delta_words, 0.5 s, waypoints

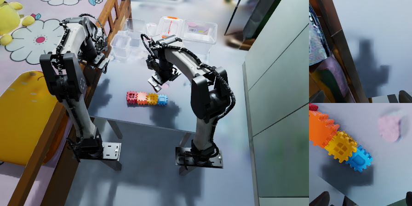R 48 701 461, 0 100 0, 75 0 66, 94. L -280 697 554, 0 100 -1, 92 -1 -40, 94. Camera 828, 0 89 46, 100 0 0

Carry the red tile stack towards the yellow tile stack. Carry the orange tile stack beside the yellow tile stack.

R right 24 away 3 cw 9 open 1 L open 1
